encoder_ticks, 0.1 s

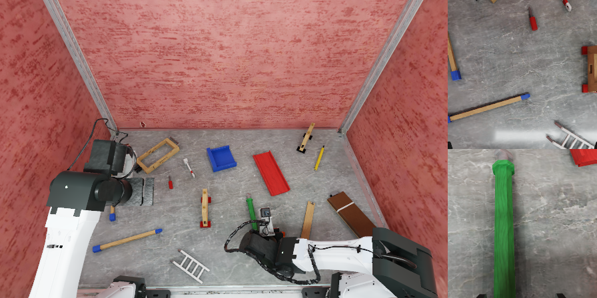R joints 68 83 34 -18 40 55, 203 -97 54, 71 2 -71, 7 -100 4, 46. L joints -7 65 88 -85 -3 -7, 224 288 303, 46 0 -89, 1 -100 1, 94. Camera -101 51 885, 63 -2 -77, -1 -100 1
2817,2994,2433,1843,2506,2670,46,1973,2786,3049,1078,2016,1971,94

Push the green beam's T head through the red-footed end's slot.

2777,3054,2425,1971,2465,2603,47,1973,2786,3049,1078,2016,1971,94
